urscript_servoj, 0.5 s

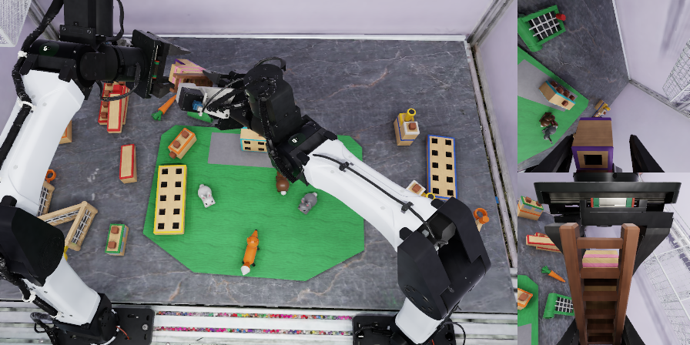R joints 41 106 83 8 -8 -50, 418 90 262, 63 73 -26, 63 -30 71, 31. L joints -9 105 104 -49 33 -76, 456 143 259, 45 -62 -64, 63 -29 72, 52. Camera -1 -28 863, 38 3 -93, 3 -100 -2
servoj([0.7179, 1.8463, 1.4417, 0.1382, -0.1420, -0.8734]) # right
rq_move(169) # right
servoj([-0.1520, 1.8342, 1.8206, -0.8565, 0.5728, -1.3320]) # left
rq_move(109) # left

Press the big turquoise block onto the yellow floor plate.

rq_move(255) # right
servoj([-0.1624, 1.8371, 1.8063, -0.8498, 0.5515, -1.3364]) # left
rq_move(110) # left
